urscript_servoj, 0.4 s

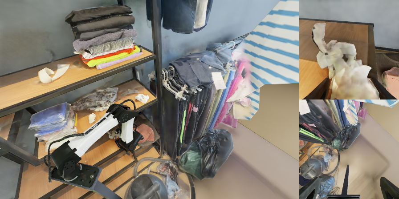R joints -12 77 99 -85 -6 -10, 274 -445 595, 46 0 -89, -1 -100 -1, 94. L joints -26 180 70 36 -67 -73, 330 408 19, 50 78 -38, 84 -55 -1, 66. Camera -85 9 840, 70 21 -68, 21 -97 -9
servoj([-0.2168, 1.3522, 1.7257, -1.4788, -0.1001, -0.1805]) # right
rq_move(0) # right
servoj([-0.4586, 3.1460, 1.2233, 0.6206, -1.1692, -1.2751]) # left
rq_move(75) # left

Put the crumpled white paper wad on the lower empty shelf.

rq_move(19) # left
